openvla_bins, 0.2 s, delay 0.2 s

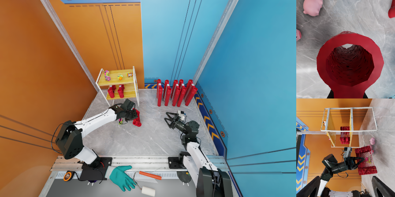R 137 134 661, -76 -49 42, 0 64 76, 82. L -106 157 762, 37 33 87, 89 -39 -23, 22. Camera 794, 0 -64 -77

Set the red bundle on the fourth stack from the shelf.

102 134 127 128 128 128 227 133 117 123 143 153 82 0
